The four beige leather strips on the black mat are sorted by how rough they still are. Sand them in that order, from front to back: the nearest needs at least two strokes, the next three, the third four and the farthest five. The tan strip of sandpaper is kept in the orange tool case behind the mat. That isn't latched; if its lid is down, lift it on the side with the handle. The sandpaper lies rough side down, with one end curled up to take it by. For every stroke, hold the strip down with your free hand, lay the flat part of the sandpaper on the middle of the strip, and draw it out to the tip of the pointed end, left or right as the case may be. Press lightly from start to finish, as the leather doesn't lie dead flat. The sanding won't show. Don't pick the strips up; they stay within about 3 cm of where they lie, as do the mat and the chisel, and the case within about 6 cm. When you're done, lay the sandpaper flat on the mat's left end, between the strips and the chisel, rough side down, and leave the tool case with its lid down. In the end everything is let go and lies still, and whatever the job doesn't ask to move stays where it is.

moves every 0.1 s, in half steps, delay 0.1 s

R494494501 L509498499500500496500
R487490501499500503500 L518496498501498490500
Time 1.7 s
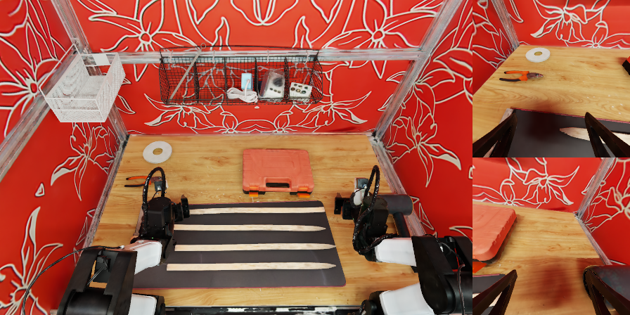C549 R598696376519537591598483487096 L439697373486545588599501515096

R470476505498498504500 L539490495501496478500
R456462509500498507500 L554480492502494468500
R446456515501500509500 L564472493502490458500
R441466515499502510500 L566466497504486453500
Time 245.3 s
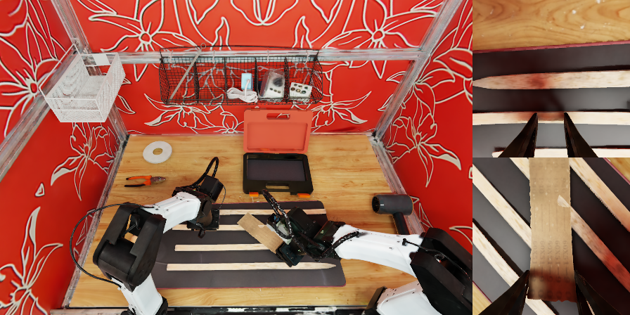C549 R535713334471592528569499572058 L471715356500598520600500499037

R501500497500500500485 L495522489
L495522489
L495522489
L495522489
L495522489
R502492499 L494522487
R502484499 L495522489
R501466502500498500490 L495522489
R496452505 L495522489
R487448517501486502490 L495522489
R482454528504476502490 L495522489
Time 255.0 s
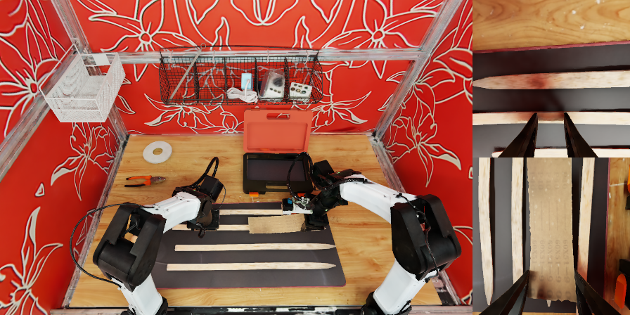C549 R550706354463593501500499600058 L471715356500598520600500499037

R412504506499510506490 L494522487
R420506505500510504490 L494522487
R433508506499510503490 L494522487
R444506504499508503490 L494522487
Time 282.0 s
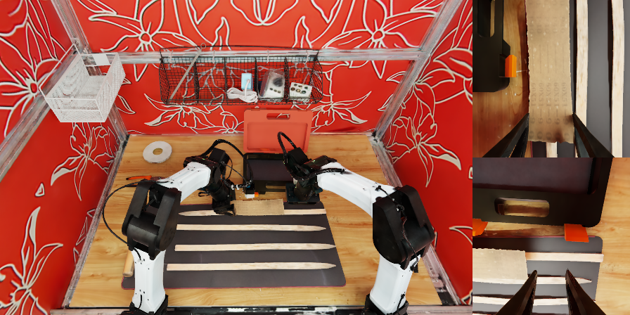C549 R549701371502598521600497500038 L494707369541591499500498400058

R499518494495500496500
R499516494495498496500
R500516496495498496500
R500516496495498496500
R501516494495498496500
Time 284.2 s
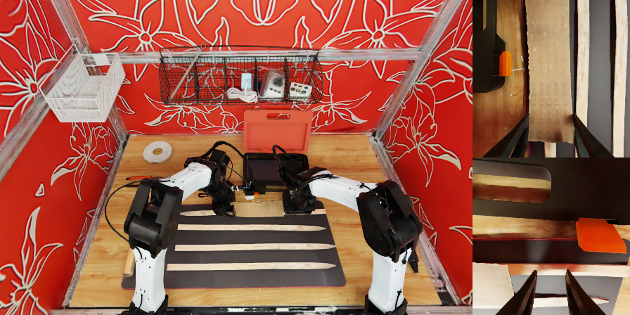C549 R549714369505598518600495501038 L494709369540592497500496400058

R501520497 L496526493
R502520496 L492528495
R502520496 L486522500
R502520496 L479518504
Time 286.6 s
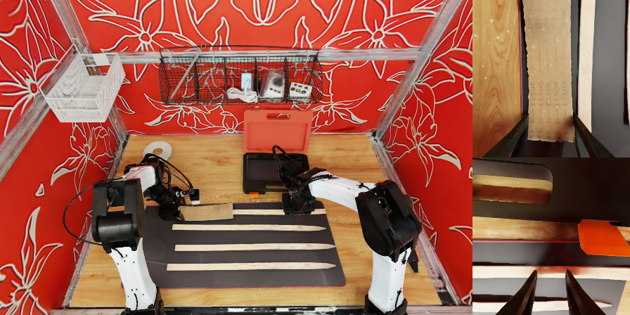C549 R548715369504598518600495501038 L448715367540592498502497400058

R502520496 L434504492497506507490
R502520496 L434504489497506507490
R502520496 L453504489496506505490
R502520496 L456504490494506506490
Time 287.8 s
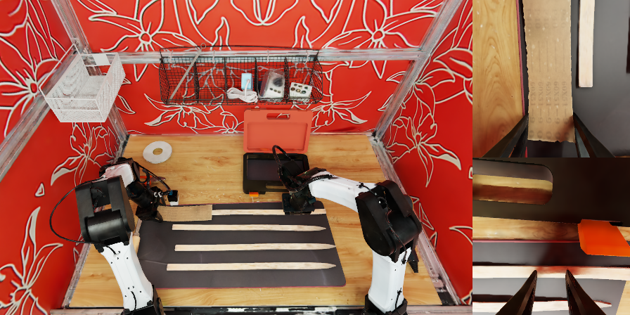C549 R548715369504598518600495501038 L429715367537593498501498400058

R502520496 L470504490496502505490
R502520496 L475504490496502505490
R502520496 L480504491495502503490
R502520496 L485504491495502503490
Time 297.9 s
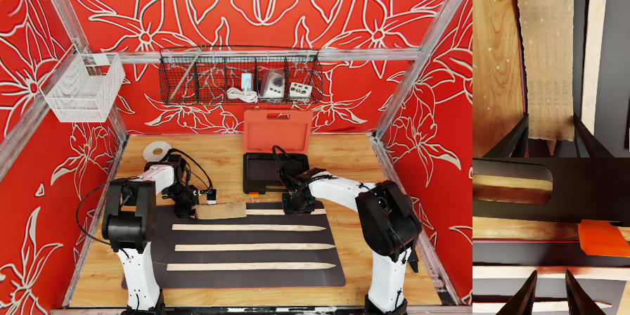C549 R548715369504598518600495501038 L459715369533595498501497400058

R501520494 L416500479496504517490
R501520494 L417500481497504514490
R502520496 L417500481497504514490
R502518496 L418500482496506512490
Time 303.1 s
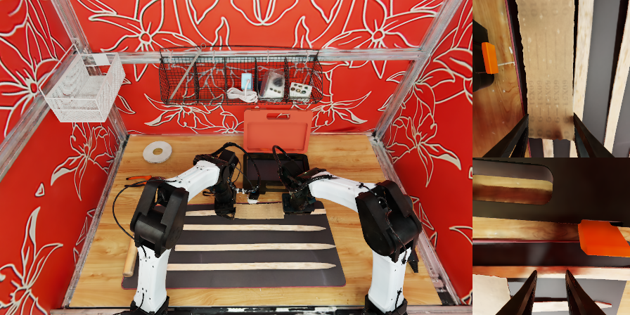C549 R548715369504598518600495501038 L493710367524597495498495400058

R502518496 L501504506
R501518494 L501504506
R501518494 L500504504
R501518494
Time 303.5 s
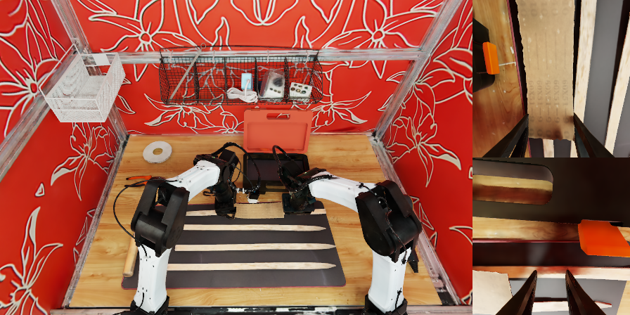C549 R548715369504598518600495501038 L493710368524597495499495400058

R501520494
R502518496
R501518494 L494508501
R501520494 L491516501502500503490
R501520494 L488522500
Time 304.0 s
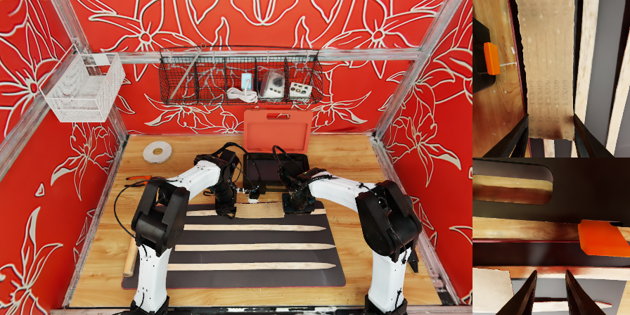C549 R548715369504598518600495501038 L493710368524597496499496400058

R502518496 L483526496
R501518494 L476528491
R501518494 L469528488
R501518494 L456522490
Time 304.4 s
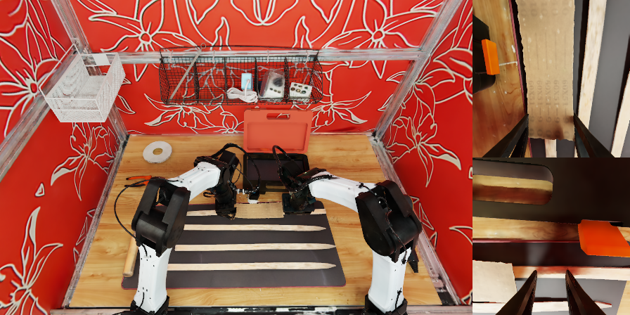C549 R548715369504598518600495501038 L492712368523597498500498400058

R502518496 L445516492
R502518496 L435508491499502498490
R501520494 L422504488
R501518494 L410502483
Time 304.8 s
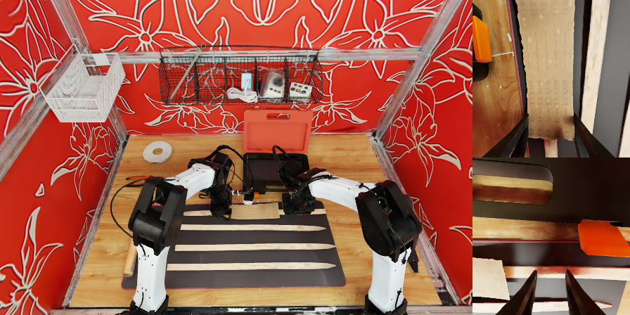C549 R548715369504598518600495501038 L488714369527596497500497400058

R502518496 L408500482499502503490
R504518495 L415500480
R501520494 L418500478499506503490
R501518494 L418500478499506506490
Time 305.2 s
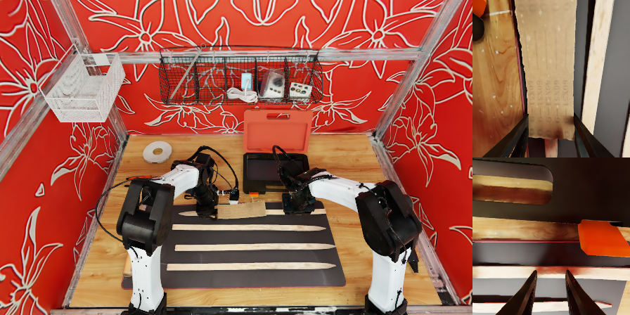C549 R548715369504598519600495501038 L476715369528596498502498400058

R501518494 L421498479499506506490
R501518494 L421498476498506508490
R502518496 L421496476496506509490
R502518496 L422494473497506511490
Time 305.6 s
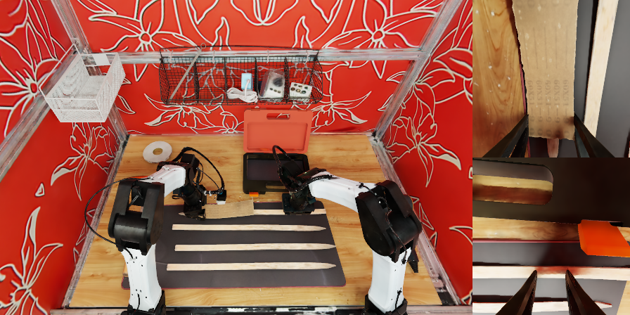C549 R548715369504598519600495501038 L466716370527596499502498400058

R501520494 L422494473496506512490
R501520494 L424494472496506512490
R502518496 L424494472495506510490
R504520495 L424494472495506508490
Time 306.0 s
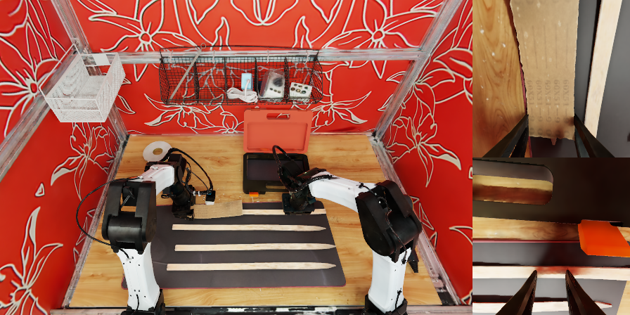C549 R548715369504598519600495501038 L455716370523597499502499400058

R501518494 L422496473495506508490
R501518494 L424496472495506508490
R503518493 L429496473494508506490
R503518493 L429496473494508506490
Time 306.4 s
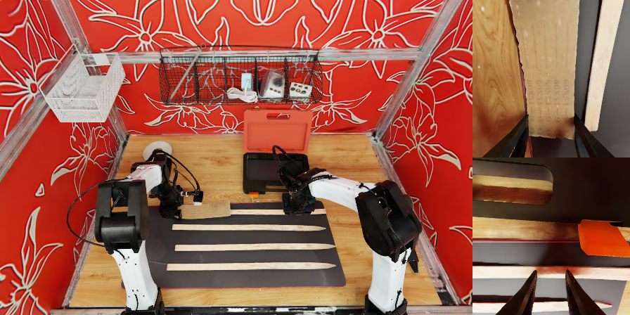C549 R548715369504598519600495501038 L444716369520598500502499400058

R503518493 L429496476494506506490
R501518494 L430496478494506506490
R501518494 L431498480494506506490
R503518493 L433500480493508504490
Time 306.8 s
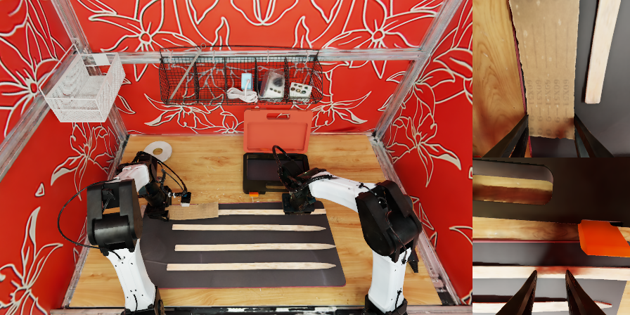C549 R548715369504598519600495501038 L433715369517598500502500400058

R504518495 L435502479492508503490
R501518494 L446498477494508501490
R503518493 L456492478493508500490
R503518493 L476476477493508500490
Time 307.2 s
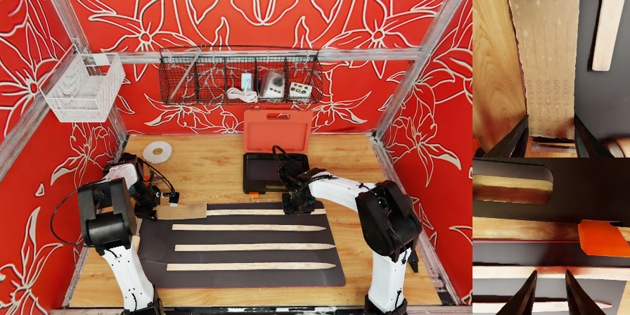C549 R548715369504598519600495501038 L423715369515599500502500400058

R504518495 L490462480493506497490
R502518496 L502456477493506497490
R503520493 L506450475493504497490
R501518494 L527458476494504499490
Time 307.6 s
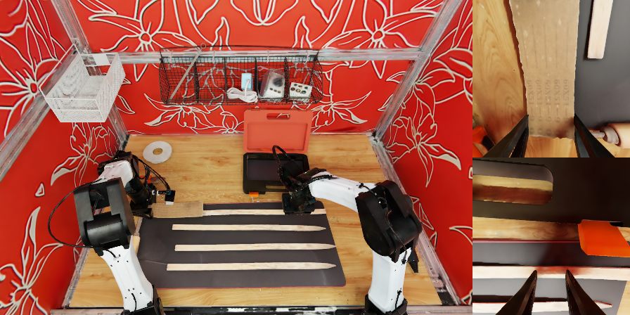C549 R548715369504598519600495501038 L421712369515599499501499400058

R501518494 L550464478
R501518494 L573470481
R503518493 L591478479498500501490
R501518494 L593484475
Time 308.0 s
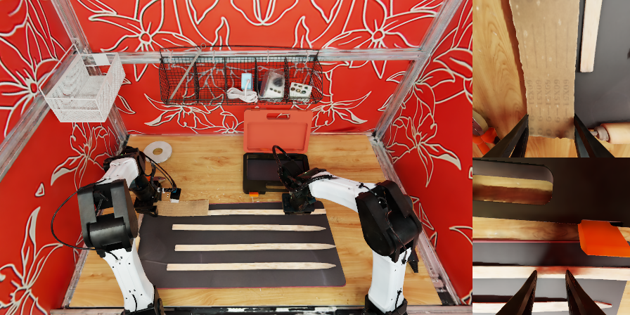C549 R548715369504598519600495501038 L428709369514599499497499400058

R501518494 L566486478497494502490
R503518493 L562486485498492501490
R503518493 L565488488500492500490
R503518493 L577488487501492497490
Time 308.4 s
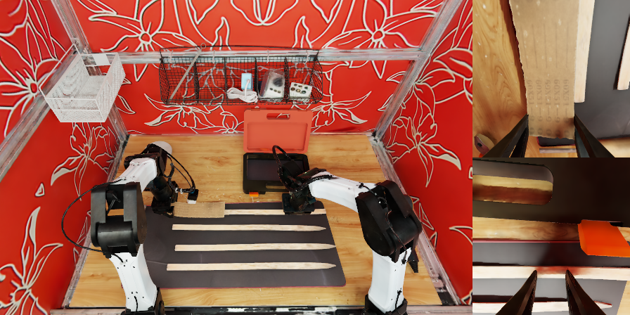C549 R548715369504598519600495501038 L441708368514599497496497400058

R501518494 L566488485501494497490
R503518493 L568486488501494497490
R501518494 L571486489501494494490
R503518493 L581486490501494494490
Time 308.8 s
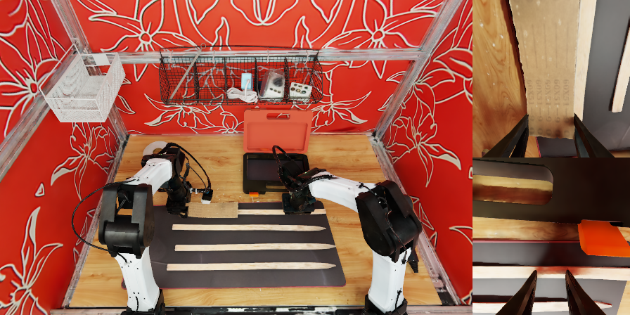C549 R548715369504598519600495501038 L453708368513599497497497400058

R504518495 L567486491501494494490
R503518493 L571486493500494493490
R501518494 L574488498502492492490
R501518494 L586488503501494490490
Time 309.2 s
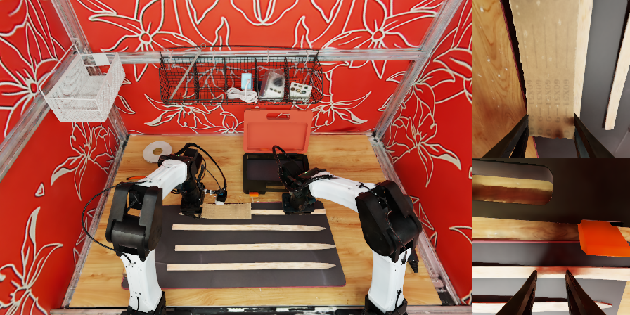C549 R548715369504598519600495501038 L465708367514599497497497400058

R503518493 L573492499499494491490
R503518493 L573502499497494492490
R503518493 L566508497496494493490
R503518493 L563508499497494495490
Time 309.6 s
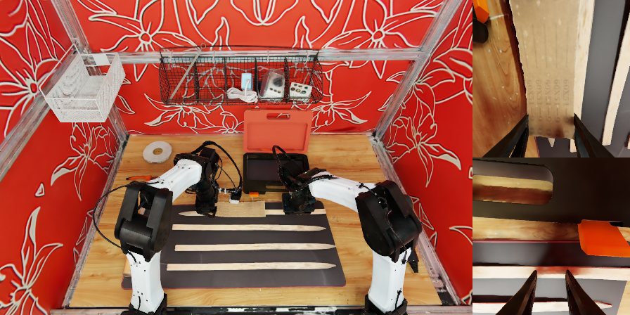C549 R548715369504598519600495501038 L477707368516599498497499400058

R503518493 L558506499497496495490
R503520493 L548504498497496495490
R503518493 L531502500497496495490
R503518493 L524502497498496497490
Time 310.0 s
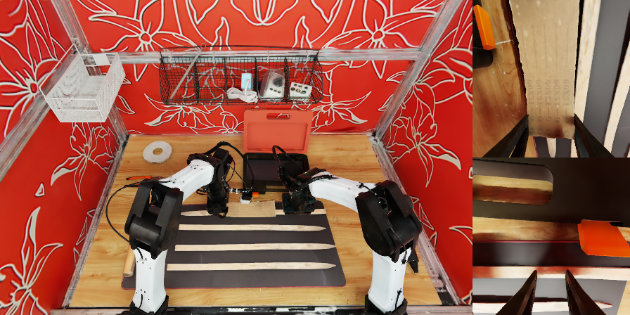C549 R548715369504598519600495501038 L485709368516599498497499400058

R503518493 L522502498
R503518493 L525504499
R501518494 L523504500
R503518493 L521504499
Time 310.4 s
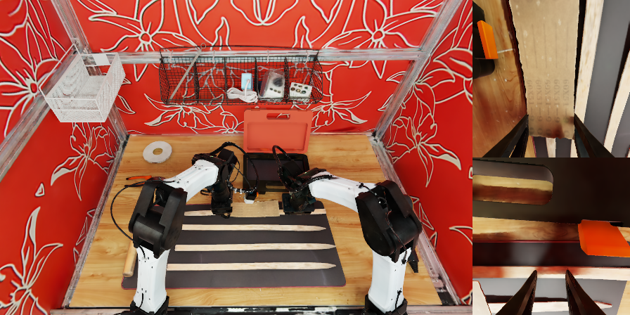C549 R548715369504598519600495501038 L489709368516599498498498400058

R503520493 L521504499
R503518493 L520502497
R503518493 L512502497
R503518493 L506500499
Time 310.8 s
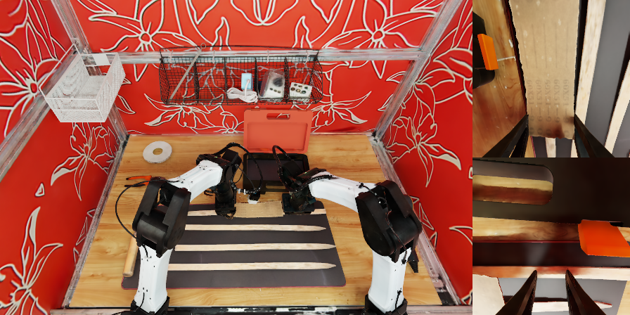C549 R548715369504598519600495501038 L491710368516599498499498400058

R501518494
R503518493
R501518494
R503520493
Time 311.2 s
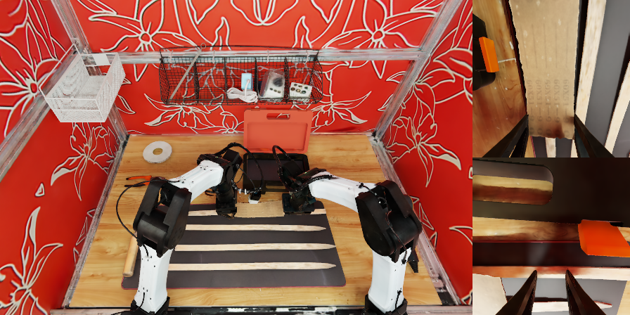C549 R548715369504598519600495501038 L492710368516599498499498400058

R503518493
R501518494
R501518494
R503518493
R504518495
R501518494
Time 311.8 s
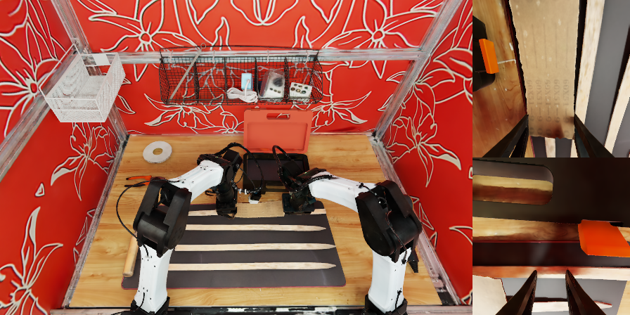C549 R548715369504598519600495501038 L492710368517599498499498400058

R501518494
R503518493 L500492500
R503518493 L500482500
R503518493 L501482490500494500490
R503518493 L500484477498490501490
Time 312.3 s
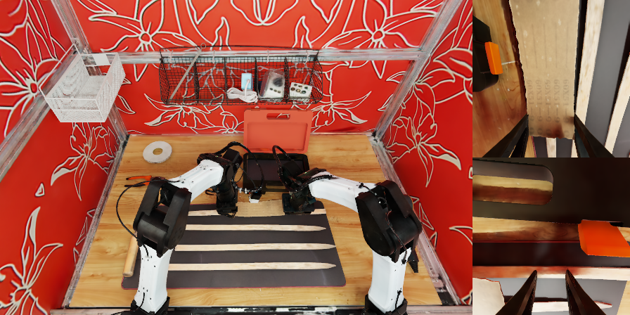C549 R548715369504598519600495501038 L493709369518598498499498400058

R503518493 L500488451498476504490
R503518493 L502484428499468506490
R503518493 L505476417501458506490
R503518493 L505468421506450506490
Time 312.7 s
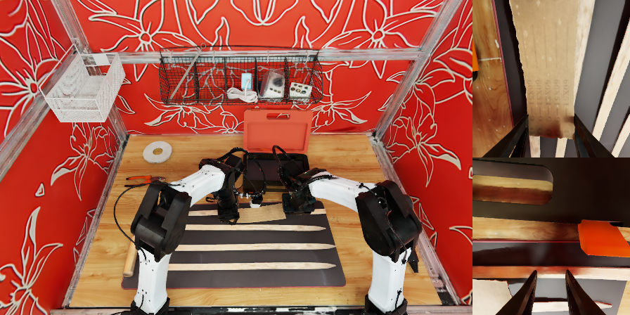C549 R548715369504598519600495501038 L494710360516599495509494401058

R503518493 L501472426509444506490
R503518493 L498478426507442507490
R503518493 L498484428508440509490
R501518494 L495490432508440509490
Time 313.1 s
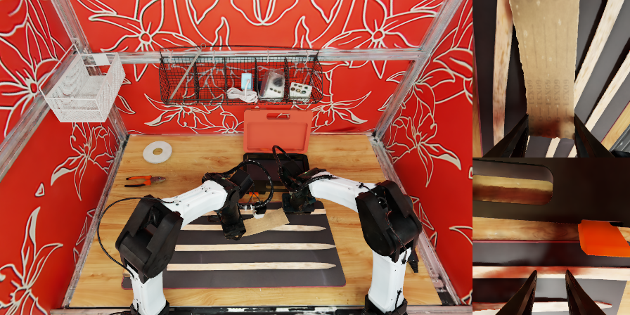C549 R548715369504598519600495501038 L496707346513599498531494405058

R501518494 L494498440508438509490
R503518493 L493502450508440509490
R503518493 L489502471509452506490
R503518493 L488506481509460506490
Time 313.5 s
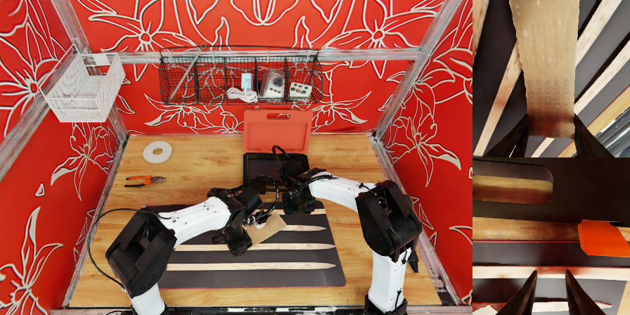C549 R548715369504598519600495501038 L498708334509600500554495416058

R503518493 L487510487510468505490
R503518493 L488510491510474505490
R503520493 L490510495509482504490
R503518493 L489508502511488503490
